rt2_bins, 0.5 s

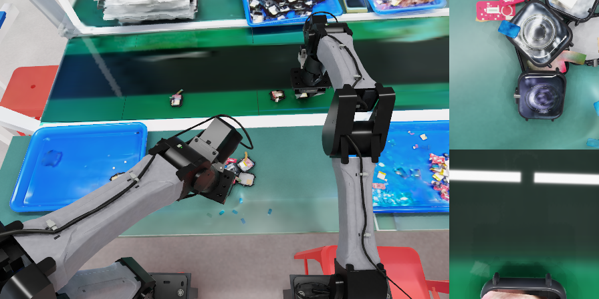R 543 -198 8, 14 0 -99, 4 -100 1, 38. L 226 58 85, 24 -10 -97, -39 -92 -1, 51. Camera -3 0 702, 46 5 -89, 2 -100 -5

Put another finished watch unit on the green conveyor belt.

0 128 127 128 127 126 128 167 128 129 127 128 128 129 114
